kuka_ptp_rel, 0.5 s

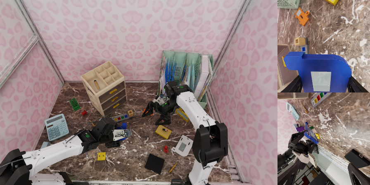R joints 15 103 91 -77 -45 17, 296 -108 205, -16 69 -71, -11 -73 -68, 96. L joints -44 76 44 -18 -3 43, 252 66 120, 48 -40 -78, -88 -17 -45, 76. Camera -103 -57 912, 63 2 -77, 1 -100 -1

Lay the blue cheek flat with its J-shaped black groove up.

R: PTP_REL {A1 6.03, A2 8.48, A3 0.36, A4 14.43, A5 -17.91, A6 16.11}
L: PTP_REL {A1 0.46, A2 -7.68, A3 -11.65, A4 20.23, A5 1.59, A6 5.59}
L: GRIP(61.9)
